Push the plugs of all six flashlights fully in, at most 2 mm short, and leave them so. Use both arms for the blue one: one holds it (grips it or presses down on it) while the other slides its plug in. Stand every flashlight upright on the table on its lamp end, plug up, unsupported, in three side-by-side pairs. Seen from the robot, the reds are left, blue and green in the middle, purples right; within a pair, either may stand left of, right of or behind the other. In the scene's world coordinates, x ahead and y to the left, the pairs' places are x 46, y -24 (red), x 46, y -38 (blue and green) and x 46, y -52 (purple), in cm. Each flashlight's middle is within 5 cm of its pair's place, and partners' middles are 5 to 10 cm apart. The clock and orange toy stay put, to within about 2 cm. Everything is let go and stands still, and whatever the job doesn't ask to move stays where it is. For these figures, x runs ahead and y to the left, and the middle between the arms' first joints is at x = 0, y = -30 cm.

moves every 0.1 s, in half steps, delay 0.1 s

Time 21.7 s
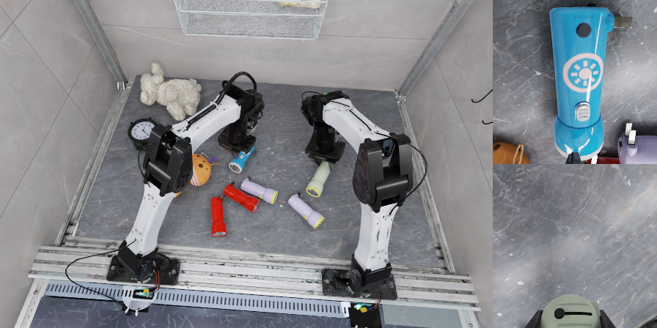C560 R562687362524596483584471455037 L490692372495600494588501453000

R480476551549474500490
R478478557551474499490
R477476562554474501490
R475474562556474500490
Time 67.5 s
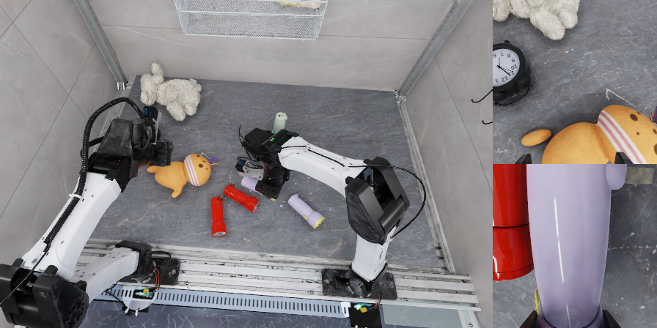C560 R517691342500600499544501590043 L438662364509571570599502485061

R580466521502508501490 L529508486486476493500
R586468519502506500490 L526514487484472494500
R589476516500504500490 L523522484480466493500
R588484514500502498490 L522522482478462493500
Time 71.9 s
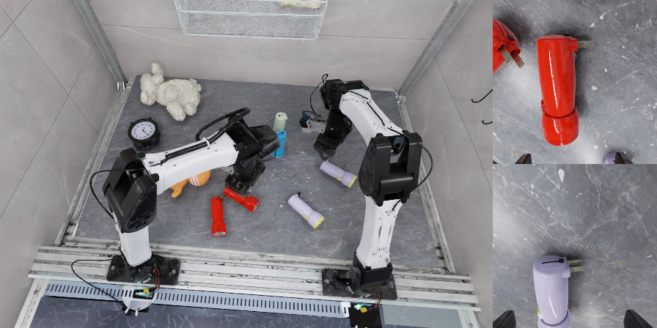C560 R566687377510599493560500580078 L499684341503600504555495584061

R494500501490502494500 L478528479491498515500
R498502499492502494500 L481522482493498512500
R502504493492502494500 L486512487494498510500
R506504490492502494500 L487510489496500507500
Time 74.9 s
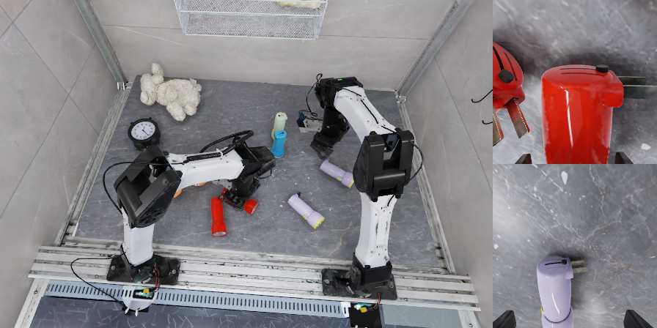C560 R564687377513599489561501579078 L494704337495600498554505584052

L504500517503502497460
L504500517503502497464
L504500517503502497464
L504500517503502497464
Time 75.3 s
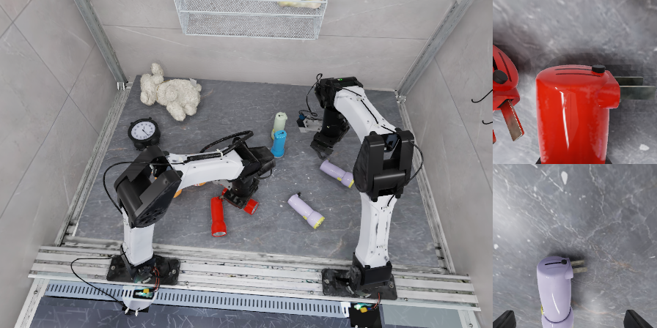C560 R564687377513599489561501579078 L494704338495600498554504584036

L504470517
L504440517
L504410515
L501390510
L493420506
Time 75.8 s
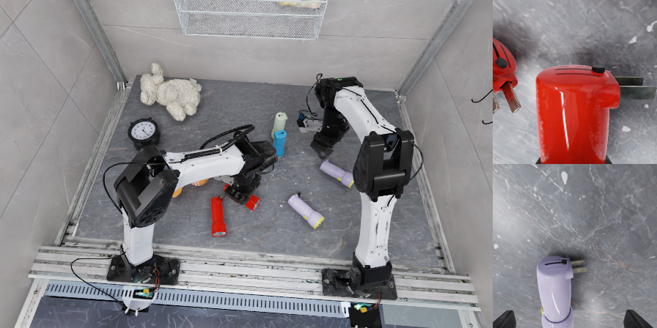C560 R564687377513599489561501579078 L496698339495600499555503584036

L488450501
L487478499
L490490502
L493496504
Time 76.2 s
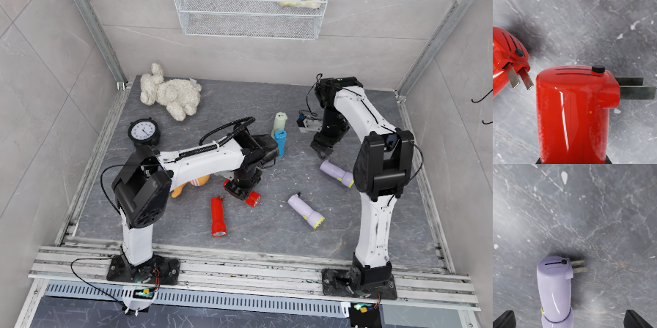C560 R564687377513599489561501579078 L496693339495600498555504584036

L493498504
L498494507505502495490
L502488510506502492490
L503484512506502492490
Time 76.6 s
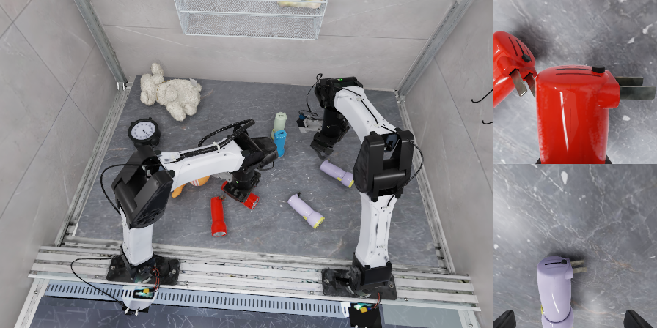C560 R564687377513599489561501579078 L494695338493600497555506583036

L503482512506500492490
L502482510505500495490
L502482510505500495490
L501482510505500495490
L502482510505500495490
L502482510505500495490
L502482510505500495490
L502482510505500495490
L501482510505500495490
L502482510505500495490
L502482510505500495490
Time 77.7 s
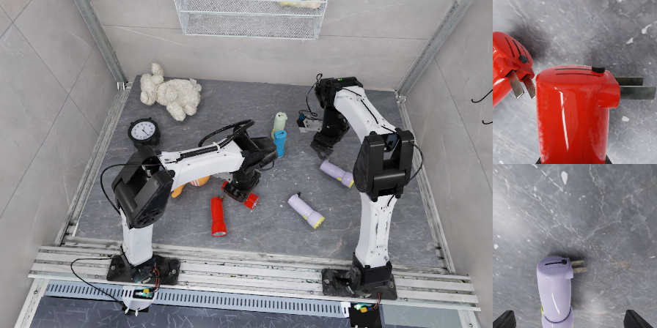C560 R564687377513599489561501579078 L494695339494600498555506583036

L504482507505502495490
L504482507505502495490
L504484507505508495490
L503484505505514495490
L503486505505530495490
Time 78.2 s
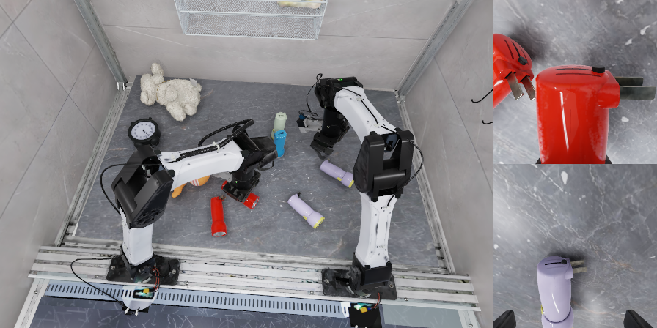C560 R564687377513599489561501579078 L494695339494600498556506583036

L503488503505542495490
L501492504505550495490
L500496502503556495490
L500496500503558495490
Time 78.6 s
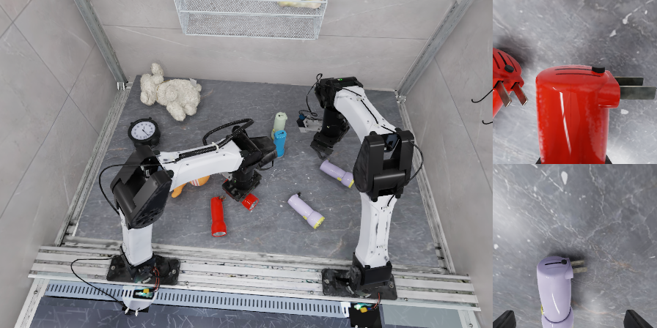C560 R564687377513599489561501579078 L494695339495600498570505571036

L502496501503560495490
L502496501505560495490
L502496501505562495490
L502496501505562495490
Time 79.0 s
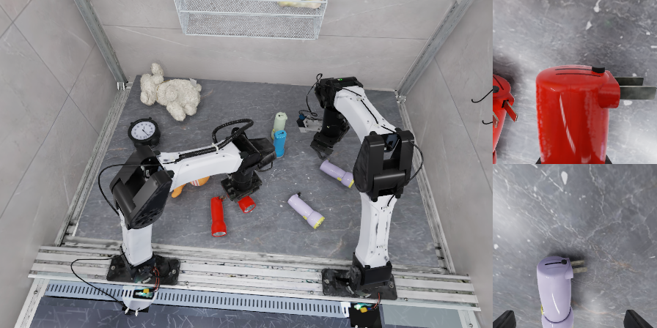C560 R564687377513599489561501579078 L494696339495600499587505549036

L502496501505562495490
L505500503505562495490
L505502503505560495490
L505524503505554495490
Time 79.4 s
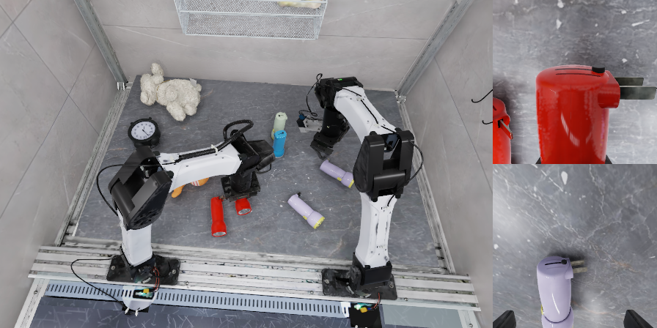C560 R564687377513599489561501579078 L493698338495600499597505523036

L505548503505550495490
L505548505505534495490
L511540510504522493490
L516522512504512493527
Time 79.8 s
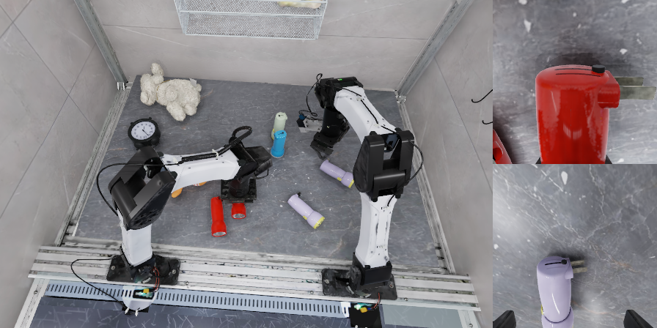C560 R564687378513599489561501579078 L492703337496600500600504502036

L515514509503508495527
L509510504501504498524
L505506503
L504494501498502499500
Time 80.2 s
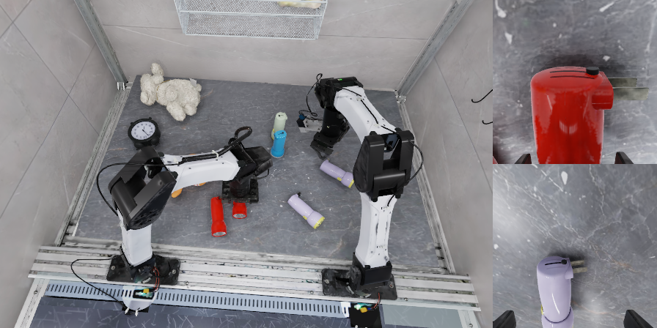C560 R564687378513599489561501579078 L494704338498600502600502499061

L504480501494502500500
L507456511487502499500
L511436520481502499500
L511442536479502499517
L505464536476504504517
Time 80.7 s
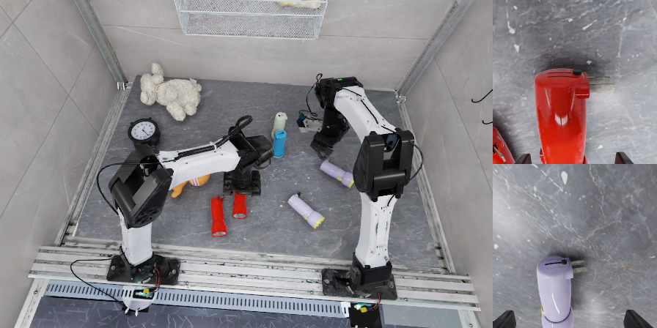C560 R564687378513599489561501579078 L496695342501600499600499499065

L499484527475504508509
L495496512479504507500
L498498507481506505500
L500496508485504504500
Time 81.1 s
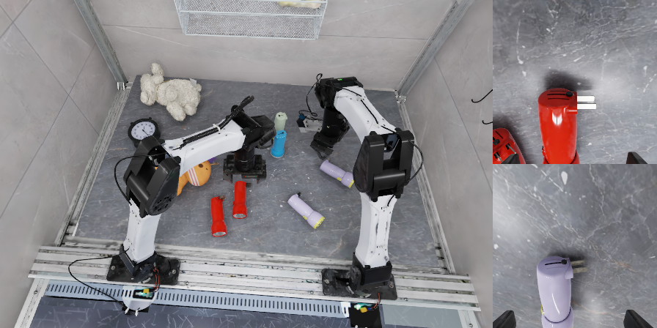C560 R564687378513599489561501579078 L497691349499600493600501500078

L506498515488504501500
L503502514488502501500
L500504508488502503500
L502504510490502502500
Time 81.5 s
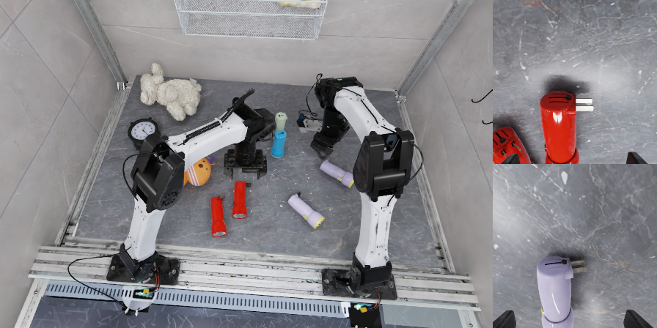C560 R564687378513599489561501579078 L497689352498599489600501499078

L504504509490502501500
L505504511490502501500
L504504507492502500500
L502508501492502502500
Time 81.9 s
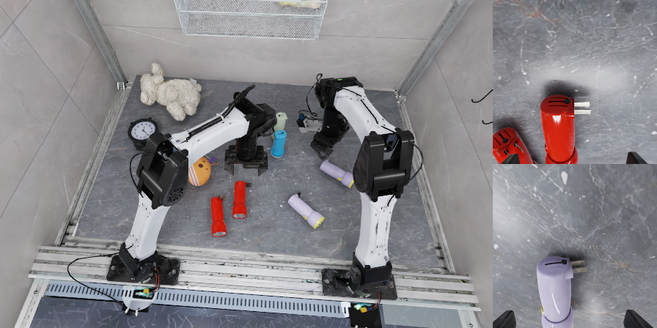C560 R564687378513599489561501579078 L498688355498599487600502499078

L501510496492502502500
L503510495494502501500
L503510497
L503510497
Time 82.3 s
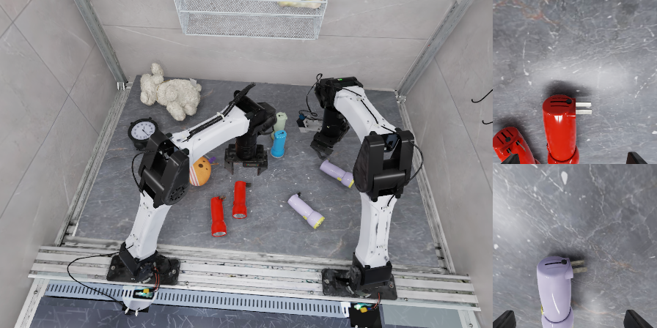C560 R564687378513599489561501579078 L498688355497599486600502498078

L503510497
L503510497
L504510499
L503510497
L504510499
L504508499
L504508499
L504508499
R506520492491502515500 L496528491502498491500
R511540485483504529500 L485546483510496483500
R510556481482504527500 L488556485510496483500
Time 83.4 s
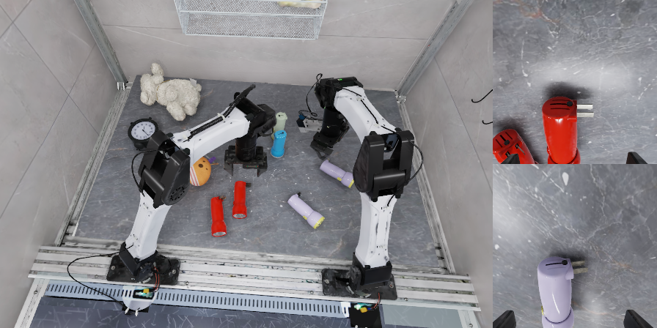C560 R564687377511599488561503579078 L496692353496599484600503498078

R511566479485504520500 L510534506515496480500
R501560479489500515500 L534518526519498477500
R493542487495498512500 L528512522514498482500
R492534494498498509500 L521510511509498487500
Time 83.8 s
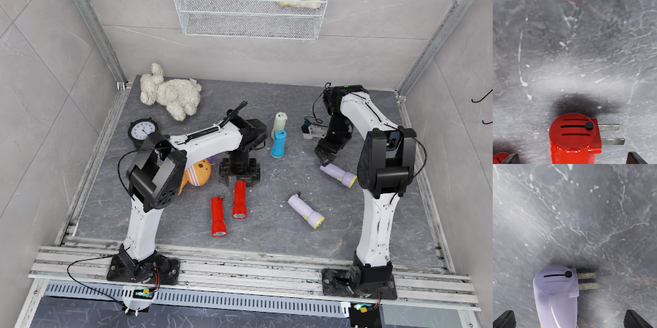C560 R567695375502598481562513577078 L493700350500599486600500499078

R495530495500500506500 L519506510508500490500
R498532490498500507500 L514508505506500490500
R498530490497500505500 L511510503504498493500
R498528490497500505500 L511512501502498493500
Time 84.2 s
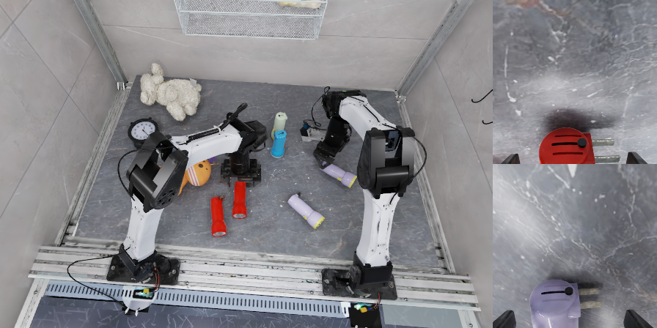C560 R567699374501598481562514577078 L494703351502599489600498499078

R498526492497500505491 L513510501502498493492
R497526488497500505491 L511512501502498493492
R498522490497500505495 L508510500503498495495
R497518488495500505500 L508508500
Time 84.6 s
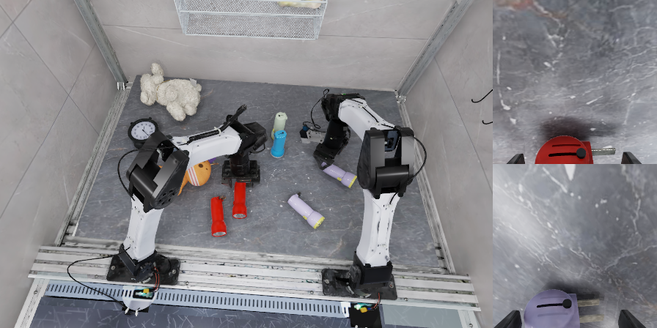C560 R567702374501598482562514577070 L495704351503599489600497499071

R498510492 L509504502
R498510490497500505500 L506502500
R499510490497500505500 L506502500
R499510490495500505500 L506502499
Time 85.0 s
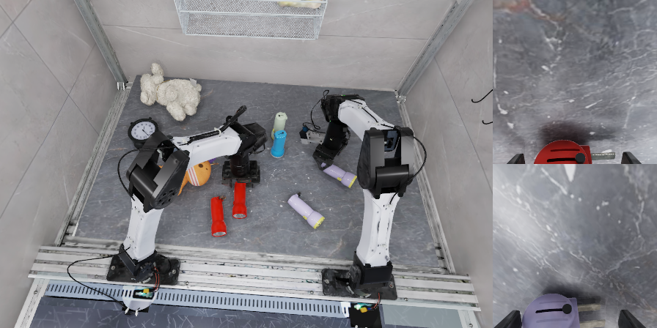C560 R566702374501598482562513577070 L495705351504599490600496499070

R499508490495500505500 L506500499
R499506490495500503500 L506500499
R499506490 L506500499
R499506490 L506500499
R499506490 L506502499
R499506490 L506500500
R499506490 L506498500
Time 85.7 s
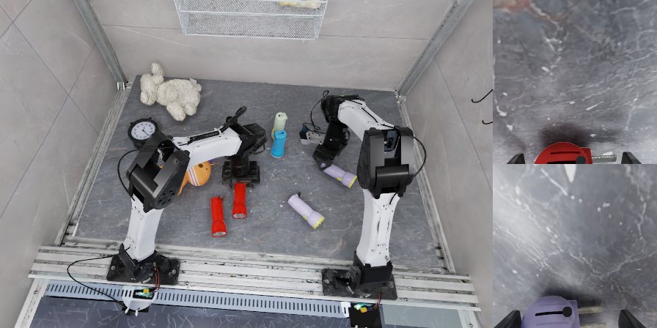C560 R566703374500598482562514577070 L495705351504599490600496499070

R500504492 L506496500
R500502492 L506496499
R500502492 L506496499
R500502492 L504496499
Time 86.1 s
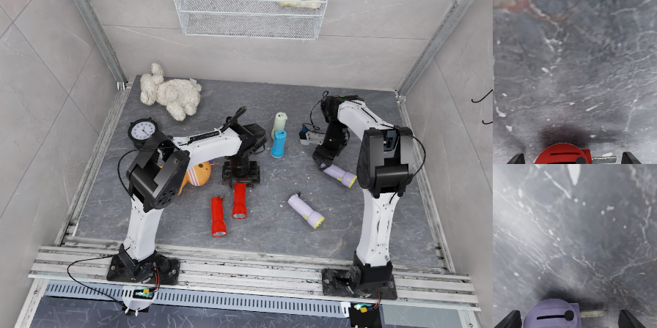C560 R566703374499598482562515577070 L495705352504599490600496499070

R502502491 L504496499
R502502491 L506496499
R502502493 L504496499
R500502492 L504496499
R500502492 L506496499
R500502492 L506496499
R502502493 L504496499
R502502493498500500460 L504496499500500498460
R500502494498500500460 L506496499500500498460
R500502494498500500460 L504496499500500498460
R502504501502500500464 L504496499500500498463
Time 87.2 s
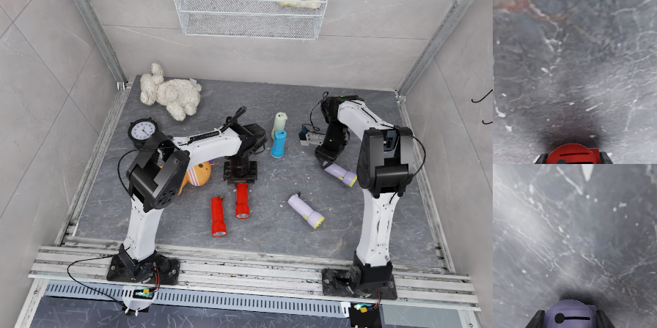C560 R566703373499598480561517577037 L495705351504599490600496499037

R502504501502500500464 L504496499500500498463
R502504501502500500464 L504496499500500498463
R502504500 L502496500
R500502498 L500496500
R499502496 L498498499
R497502495 L496498499
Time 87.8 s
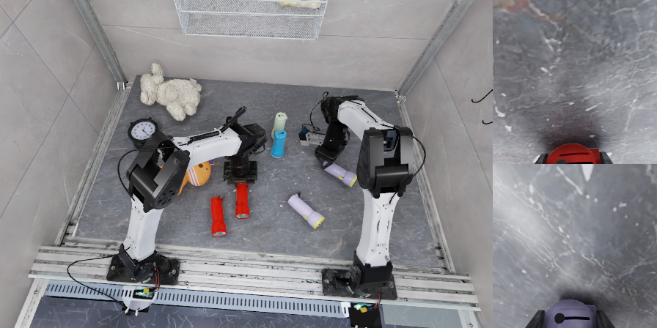C560 R566703373499598480561517577037 L495705351504599490600496499037

R499470494 L496466499
R499440496 L498434499
R499406496 L498400499
R500376502 L500372502
